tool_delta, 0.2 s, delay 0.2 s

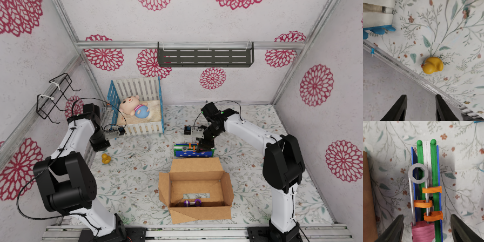R 72 697 425, -45 89 2, 6 1 100, 65. L -385 673 408, -23 96 17, 51 26 -82, 38. Camera 803, -1 77 64, 100 1 0

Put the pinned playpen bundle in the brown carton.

R508500497501504499501 L494524526488497511499
